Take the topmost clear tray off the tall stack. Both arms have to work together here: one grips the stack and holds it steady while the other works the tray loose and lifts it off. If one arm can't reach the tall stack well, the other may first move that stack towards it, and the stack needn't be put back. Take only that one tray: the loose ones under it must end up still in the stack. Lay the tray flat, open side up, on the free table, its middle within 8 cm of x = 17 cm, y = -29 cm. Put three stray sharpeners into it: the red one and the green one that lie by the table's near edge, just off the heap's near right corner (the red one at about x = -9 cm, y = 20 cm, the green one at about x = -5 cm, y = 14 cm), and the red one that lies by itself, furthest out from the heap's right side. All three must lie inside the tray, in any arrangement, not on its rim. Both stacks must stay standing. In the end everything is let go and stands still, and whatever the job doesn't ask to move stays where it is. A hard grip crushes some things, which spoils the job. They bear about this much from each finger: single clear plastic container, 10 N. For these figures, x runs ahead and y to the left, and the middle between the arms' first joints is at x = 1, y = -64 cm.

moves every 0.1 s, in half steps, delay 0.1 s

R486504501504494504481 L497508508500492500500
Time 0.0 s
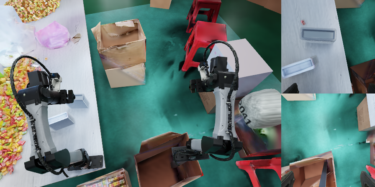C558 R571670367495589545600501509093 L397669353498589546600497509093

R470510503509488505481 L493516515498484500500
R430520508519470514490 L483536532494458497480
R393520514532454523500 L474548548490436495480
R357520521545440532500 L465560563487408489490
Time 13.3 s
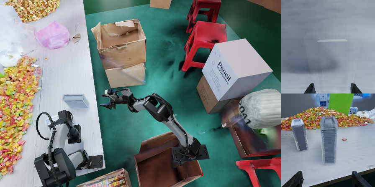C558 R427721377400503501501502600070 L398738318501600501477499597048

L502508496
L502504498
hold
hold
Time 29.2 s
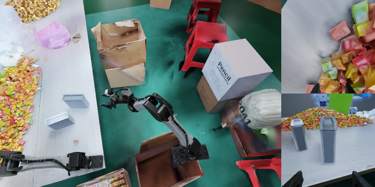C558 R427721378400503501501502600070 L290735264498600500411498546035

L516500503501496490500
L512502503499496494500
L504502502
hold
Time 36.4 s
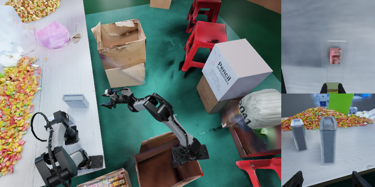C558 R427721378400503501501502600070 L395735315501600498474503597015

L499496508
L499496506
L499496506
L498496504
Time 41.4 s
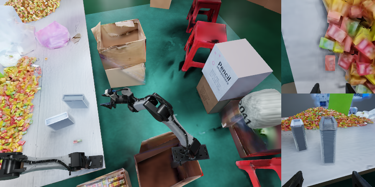C558 R427721378400503501501502600070 L285737254469595497490500599035

L491496493
L489496493
L489496491
L489496491
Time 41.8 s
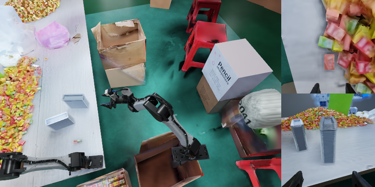C558 R427721378400503501501502600070 L285737254470595498490499600035

L491498493
L494500497
L496500500
L496500500
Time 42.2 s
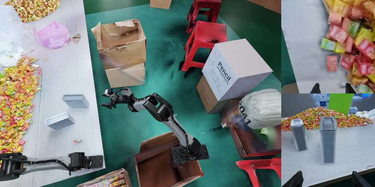C558 R427721378400503501501502600070 L284736253469595498491499600035

L496498500
L496498500
L496498500
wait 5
L500506500500500500494
L500512498500500500494
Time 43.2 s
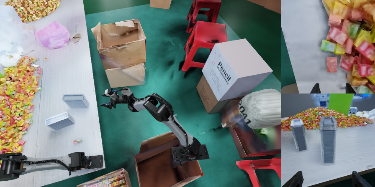C558 R427721378400503501501502600070 L284736253468595498491500600033

L496526496
L496540496
L496546496
L496544496
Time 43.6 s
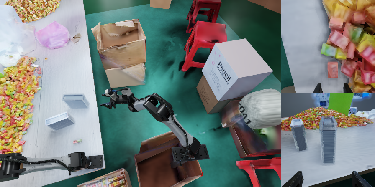C558 R427721378400503501501502600070 L282741252468595497491500600030

L500532498
L502522498
L504514498
L506512499
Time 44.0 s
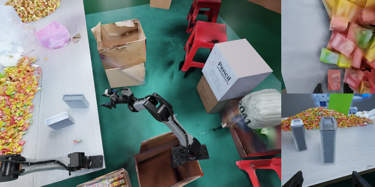C558 R427721378400503501501502600070 L281743252467594497491500600030

L508512499
L510514499
L510514501502500496493
L510512501502500496493
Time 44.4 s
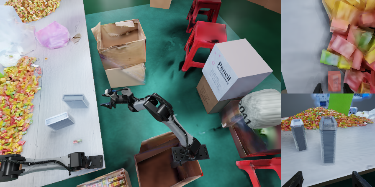C558 R427721378400503501501502600070 L281743252467594497491500600027

L510512501502500496486
L510510499502500496486
L510510499500500496491
L508508499500500496495
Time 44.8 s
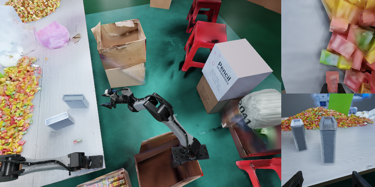C558 R427721378400503501501502600070 L281743252467594498491499600014

L508508499500500496495
L508508499500500496495
L510504499500500496504
L510502497
L513488493
L515474491
L525448488
L533422487
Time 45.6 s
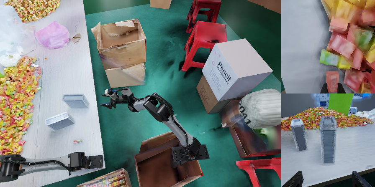C558 R427721378400503501501502600070 L281743252467594499492499600014

L556406501
L572392518
L595394548497498506500
L602404565495496509500
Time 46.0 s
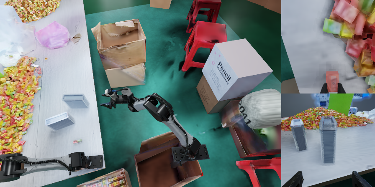C558 R427721378400503501501502600070 L296737253475597500491497600014

L609426575495494509500
L606442583495492510500
L605450579497490510500
L605454575497488510500
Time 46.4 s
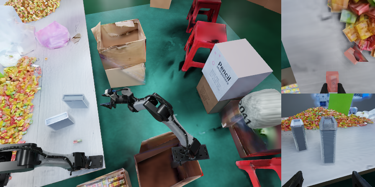C558 R427721378400503501501502600070 L320733267480598500491498600014

L603456573497486512500
L605462575497486510500
L611468576497484508500
L615472574497484506500
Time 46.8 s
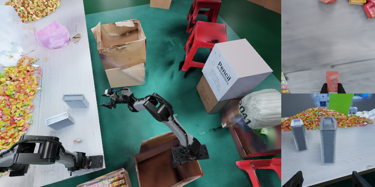C558 R427721378400503501501502600070 L340731280480598499489499599015

L623478573498482504500
L627484573498480502500
L631488571500478500500
L635492568500476498500
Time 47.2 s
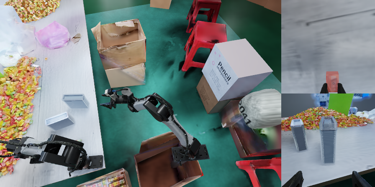C558 R427721378400503501501502600070 L361730295480598498490500599015

L636496564500472496500
L638498562498470496500
L638502558498466496500
L635504554498462498500
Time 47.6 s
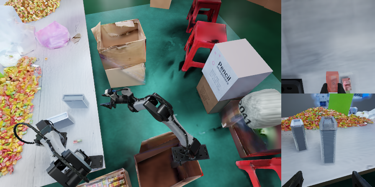C558 R427721378400503501501502600070 L385732309484599498493501600015

L621506547500458502500
L608508545500456504500
L573502536503458508500
L547494534509462507500
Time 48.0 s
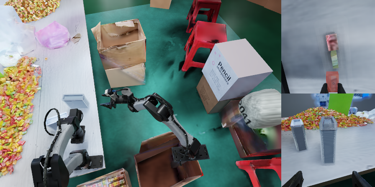C558 R427721378400503501501502600070 L405737315486599490489508599015

L519482532515468507500
L506478528515478507500
L500478518510486505500
L499478516510492505500
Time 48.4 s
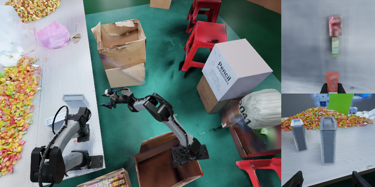C558 R427721378400503501501502600070 L408737318486599491477505597015

L497478514508496503500
L497478514508496503500
L497480510506498503500
L496488502
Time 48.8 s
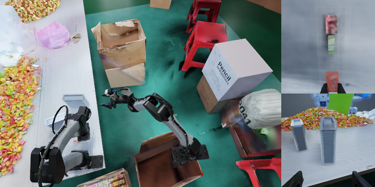C558 R427721378400503501501502600070 L408735320485599495475501597015

L498494496
L497498494
hold
hold
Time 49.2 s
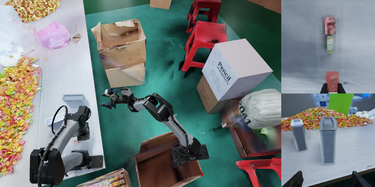C558 R427721378400503501501502600070 L407734319484599494475502597015

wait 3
L500506502
L500510502
L500522500502502500500
L500534500502504500500
L500542496
